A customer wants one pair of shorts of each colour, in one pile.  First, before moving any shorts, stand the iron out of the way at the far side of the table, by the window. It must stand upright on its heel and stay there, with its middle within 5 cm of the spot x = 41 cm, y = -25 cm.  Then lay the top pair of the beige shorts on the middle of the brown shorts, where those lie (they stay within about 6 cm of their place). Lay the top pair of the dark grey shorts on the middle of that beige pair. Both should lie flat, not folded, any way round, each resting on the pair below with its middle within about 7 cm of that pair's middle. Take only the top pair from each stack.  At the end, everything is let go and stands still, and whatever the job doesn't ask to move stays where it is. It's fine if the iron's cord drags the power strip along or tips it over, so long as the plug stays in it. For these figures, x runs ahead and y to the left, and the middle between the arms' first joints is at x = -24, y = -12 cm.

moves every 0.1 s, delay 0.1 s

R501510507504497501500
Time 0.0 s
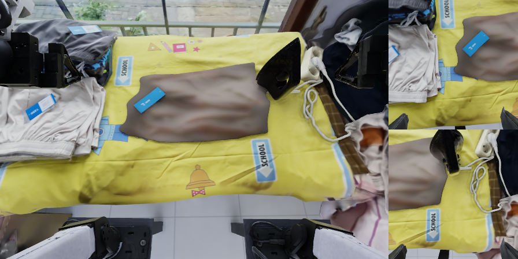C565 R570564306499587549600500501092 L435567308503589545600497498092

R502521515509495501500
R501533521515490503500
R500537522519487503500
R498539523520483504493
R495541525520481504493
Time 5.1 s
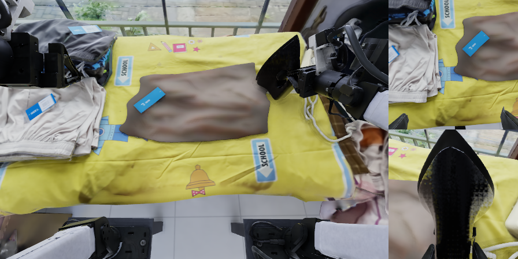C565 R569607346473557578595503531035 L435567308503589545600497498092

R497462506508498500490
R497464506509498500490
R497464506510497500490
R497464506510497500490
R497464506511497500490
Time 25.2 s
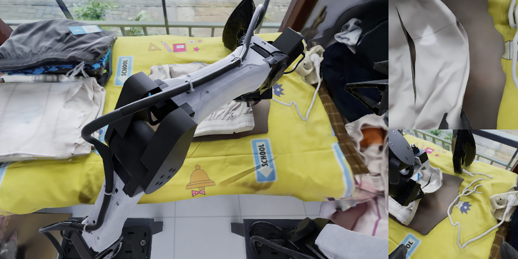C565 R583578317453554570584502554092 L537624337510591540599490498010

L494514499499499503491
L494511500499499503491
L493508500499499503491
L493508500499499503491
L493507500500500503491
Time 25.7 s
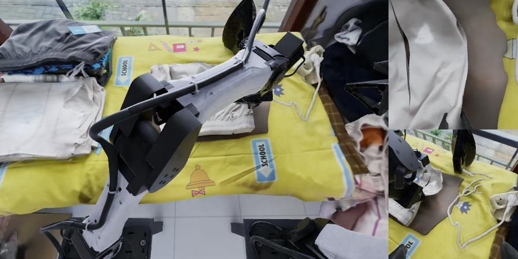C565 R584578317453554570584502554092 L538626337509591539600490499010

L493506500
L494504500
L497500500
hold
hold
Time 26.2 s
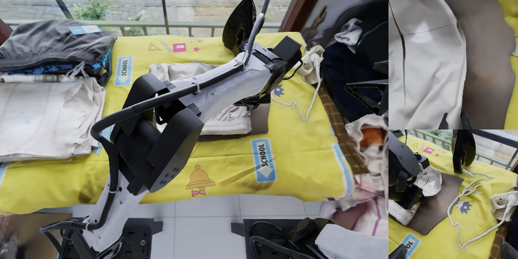C565 R584578317453554570584502554092 L536628336507592539600492499010

hold
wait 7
L501497501500500500514
L502497500
L505494501500499499512
L508491502
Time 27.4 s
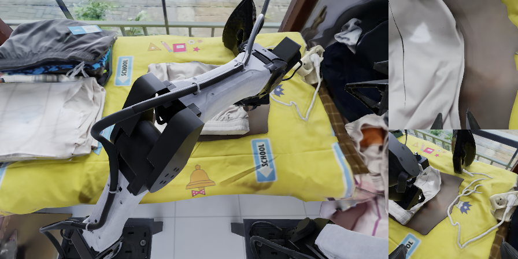C565 R584578317453554570584502554092 L535628336505592539600495499022

L510483504503499497512
L511478504505499497512
L501467503509498497511
L493455504513498496506
L474444507517497495500
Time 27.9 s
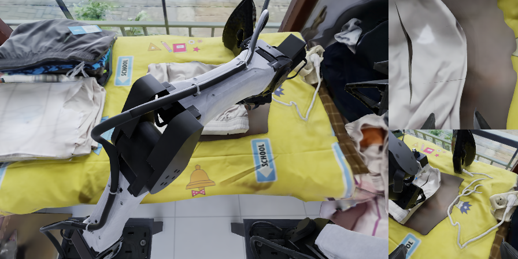C565 R584578317453554570584502554092 L535624336503590543600497499039

L460435511520496495500
L450442521519492494507
L442456532516488494506
L439473538511485495509
L440482539509485494507
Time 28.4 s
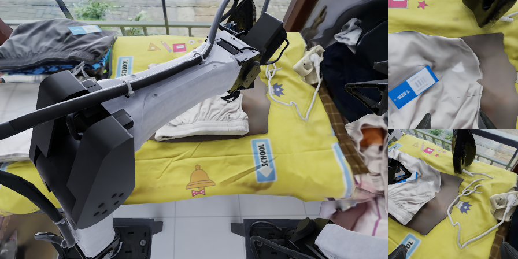C565 R584578317453554570584502554092 L515608345500578562599493509048

L444483540509485493510
L444480540509485492507
L445477541509485491509
L446476541510485491506
L446477541510485491509
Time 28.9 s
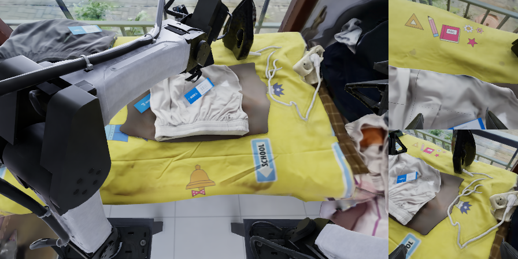C565 R584578317453554570584502554092 L489607362488572568594486531063

L448479542510485491507
L448480544510485490510
L450482548511484490507
L450487549510484490509
L450489549510484490506
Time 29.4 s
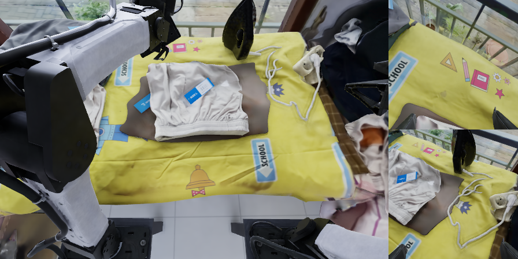C565 R584578317453554570584502554092 L464603378476566571584477549078

L449488549511484490509
L448486549511484489507
L455486544511486490508
L462488538510487491505
L480491525507492492500
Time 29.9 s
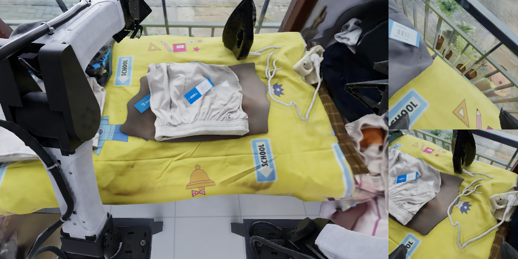C565 R584578317453554570584502554092 L441601395464561571570467564091

L494492515506496494500
L502492509505499495500
L504491508505500495500
L504491508505500495500
L505491508505500495500
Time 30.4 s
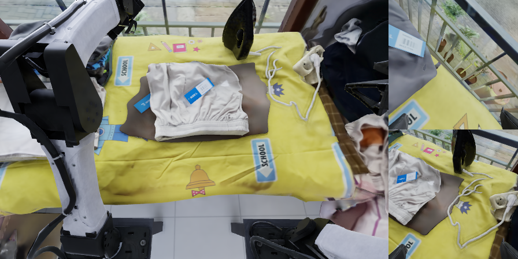C565 R584578317453554570584502554092 L439601396462560570567465566091

L504493507504501496500
L504498506502501497500
L503501503
L502502502
L501502500
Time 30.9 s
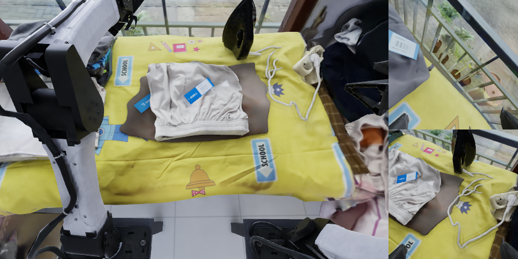C565 R584578317453554570584502554092 L440599399464559573566460564091

hold
hold
hold
L496508506
L493516514
L490527522
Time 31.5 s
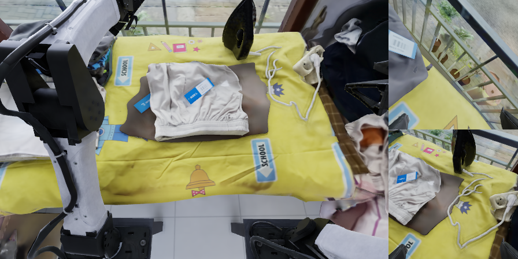C565 R584578317453554570584502554092 L440600400465559573566460564091

L487534525
L489527520
L487523520
L486519522
L480516512
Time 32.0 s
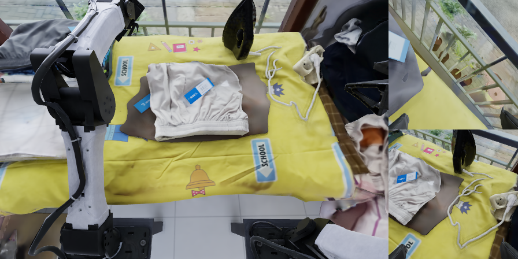C565 R584578317453554570584502554092 L435612410464559573564459565091

L475518500
L473512485
L474506473497501502500
L471500463497500501500
L465501456495498502500
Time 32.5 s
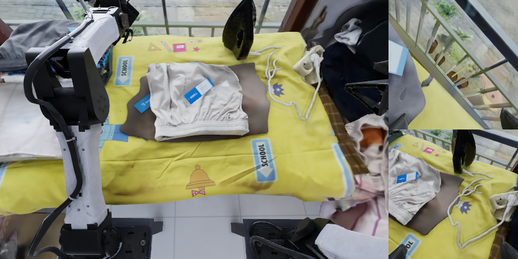C565 R584578317453554570584502554092 L430617408468557576566456561091

L461502453495497503500
L459502453495497504500
L462498454495497504500
L465493455495497504500
L474477459497497504500
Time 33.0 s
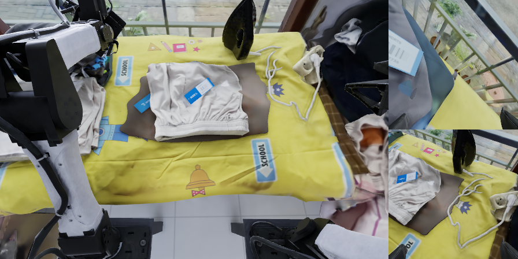C565 R584578317453554570584502554092 L420616394469559575565456562091

L483461463498497503500
L483452461501498500500
L482446461506499496500
L478457459508501492500
L476472459509502489500
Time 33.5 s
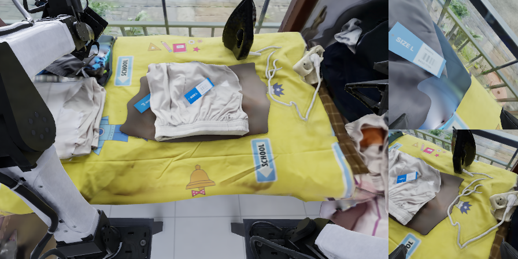C565 R584578317453554570584502554092 L412604380468560573562454564091

L477486460508503487500
L488493470506503490500
L491491471507504489500
L489487469508504489500
L485485463509504487500
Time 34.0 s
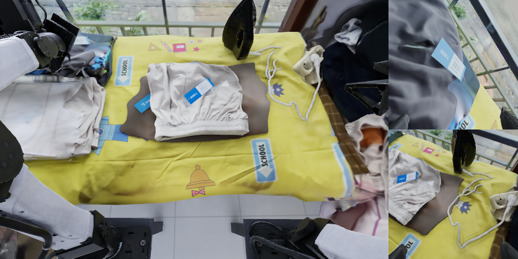C565 R584578317453554570584502554092 L402604368476559577554442561091

L487484470509503490500
L490486471509504489500
L490489469509505488500
L488490464509505486500
L492488472508504490500
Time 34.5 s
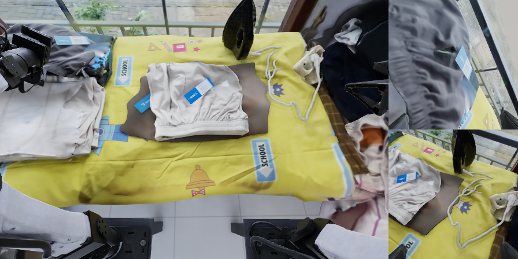C565 R584578317453554570584502554092 L390602355483555582542429556091

L492491477510505488500
L489496478512506485500
L491499479509506486500
L489511484509505482500
L491521492510506480500
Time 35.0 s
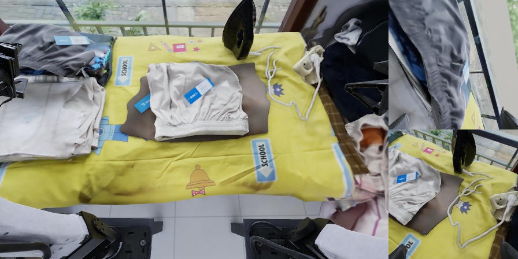C565 R584578317453554570584502554092 L379599348490545589532417545091

L498526495506506482500
L498528493504505481500
L499519495505505484500
L497517496506505485500
L496515496505504486500
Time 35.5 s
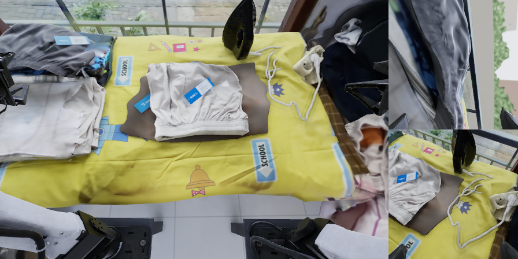C565 R584578317453554570584502554092 L374608347501538593516408537091

L500507497504503490500
L501502499504503492500
L499499500504503494500
L497501499504503494500
L496502499504502495500
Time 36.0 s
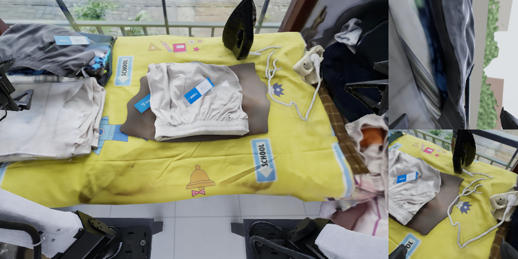C565 R584578317453554570584502554092 L372613347507534594505406534091

L496500499504502495500
L496500500504502495500
L498498499503502496500
L500497499502502498500
L502495499
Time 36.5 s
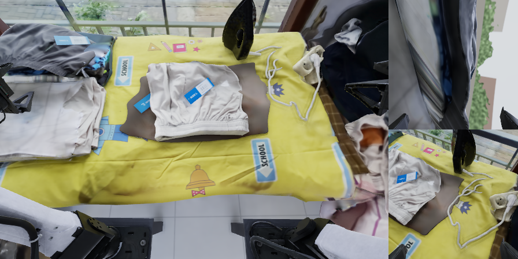C565 R584578317453554570584502554092 L370614347509531595500405531091

L502495500
L502496499
L502496499
L501497500
L500497500
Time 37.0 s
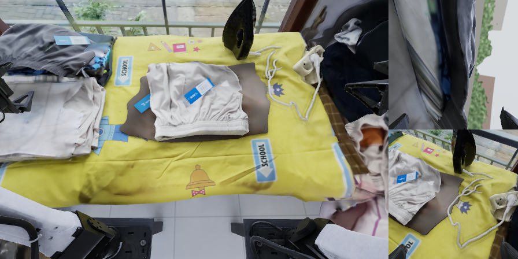C565 R584578317453554570584502554092 L370614347510530595500405530091

L500497500
L500498500
L499498500
hold
hold
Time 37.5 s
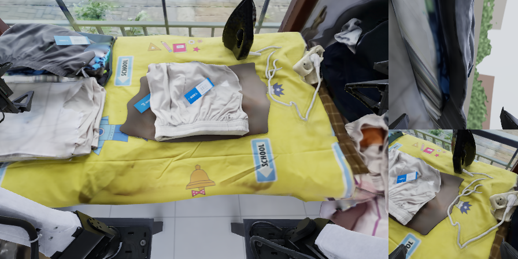C565 R584578317453554570584502554092 L370614347510530595500405530091

L497505505501501500500
L495512510501503500500
L493522516500504499500
L494530519498505498500
L499527523499505499500
L502520525499504501500
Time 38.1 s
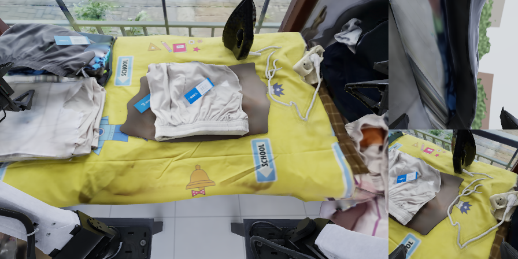C565 R584578317453554570584502554092 L365620352513529595500404529091

L509513527499504501500
L513508529500503501500
L511507525
L508509521
L505509514497499499500
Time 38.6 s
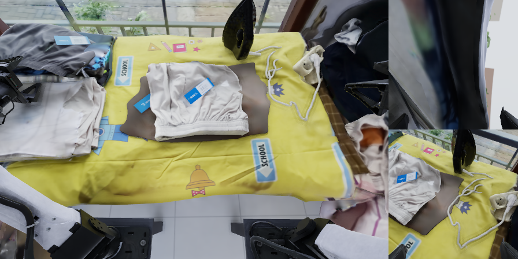C565 R584578317453554570584502554092 L367621361517527595504404527091

L503509508497498499500
L503509505498499499460
L504509504498499499460
L504510504497499498460
L506510503497500498460
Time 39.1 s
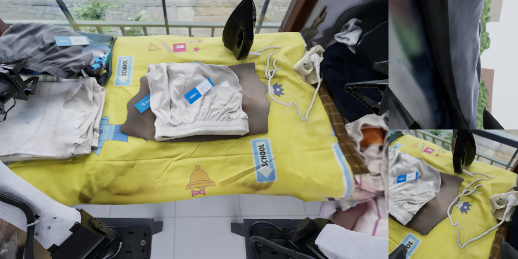C565 R584578317453554570584502554092 L367621362515527595504404527053

L505509502498500498460
L505509502498500498460
L505509502498500498460
L506499500
L506490498
L511475492
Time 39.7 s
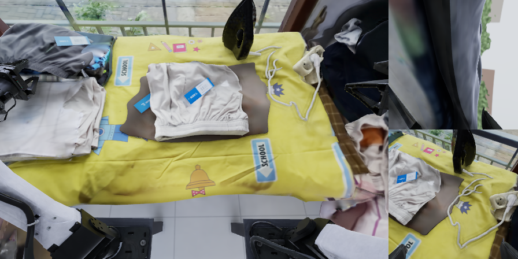C565 R584578317453554570584502554092 L367621363515528595504404528053

L516461487
L521453482
L522449480503501500490
L515455485505501501490
L508460491506502503490
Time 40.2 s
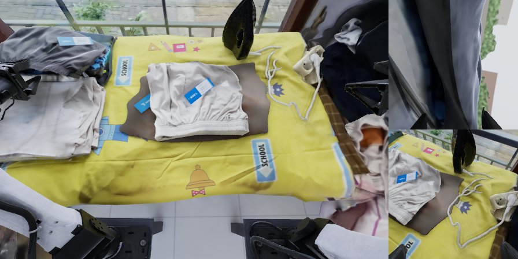C565 R584578317453554570584502554092 L373616358515534593498406535053

L503464495506502504490
L501464495507502505490
L501464495507502505490
L501465495507502505490
L500466496506502505490
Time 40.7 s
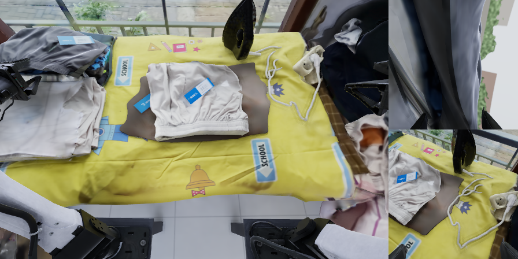C565 R584578317453554570584502554092 L374614357516533593498406534053

L500472497506502505490
L499482498504501504490
L499493499502501502490
L498501499
L497502499
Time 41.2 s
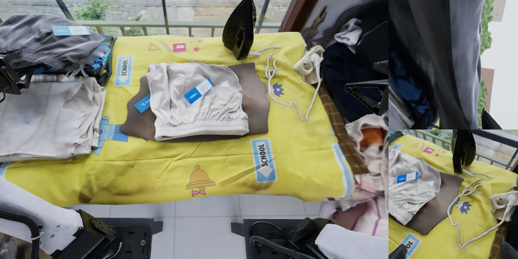C565 R584578317453554570584502554092 L376606357517529594502404529052

L497502499
L497502499
L498502500
L499502500
L499502500
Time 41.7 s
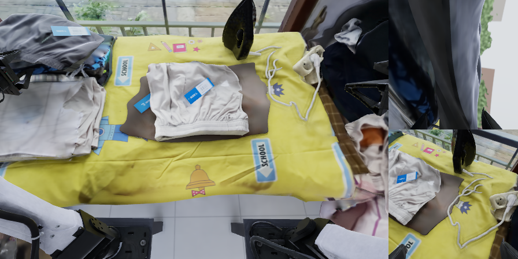C565 R584578317453554570584502554092 L375606357517529594502404529052

L499502500
L499502500
L499502500
L514502497
L527502493500499500490
L547500488500498499490
L560493488500497500490
L568489489
L568490488501496499490
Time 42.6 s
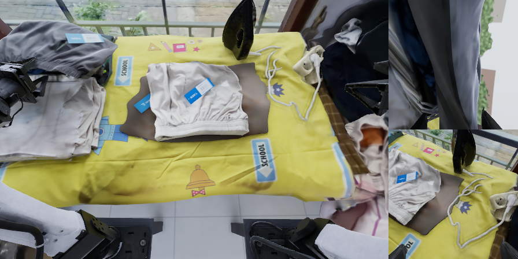C565 R584578317453554570584502554092 L393608351516529594504404529052

L563495486500494498490
L561500484499493497490
L560501484499493497490
L559500485499492497490
L557499485499491498490
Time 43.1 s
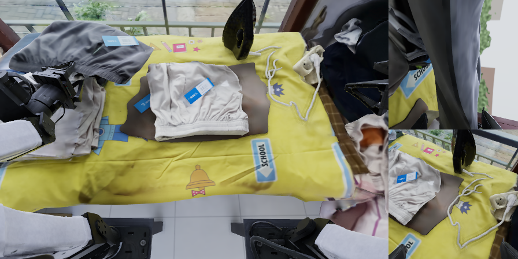C565 R584578317453554570584502554092 L422606344516528595505404528052

L555499485500490498490
L553499485500489498490
L552500485500489498490
L550500484500488498490
L548500484500487499490
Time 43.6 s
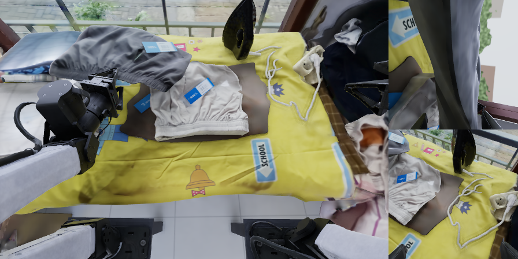C565 R584578317453554570584502554092 L453606337518528594505404528052

L546499484501486499490
L545500484501485499490
L543502484500484499490
L541503484500483499490
L537506488500484499490
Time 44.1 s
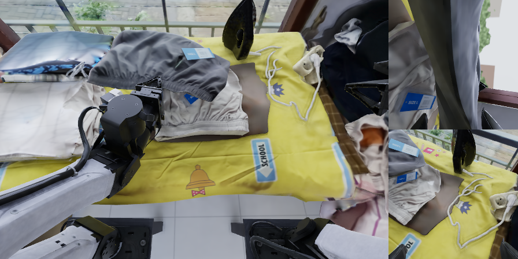C565 R584578317453554570584502554092 L480606329516528595506404527052

L535506493502484498490
L531509495503485498490
L529514495503487498490
L522518495503488498490
L519519496502489498490
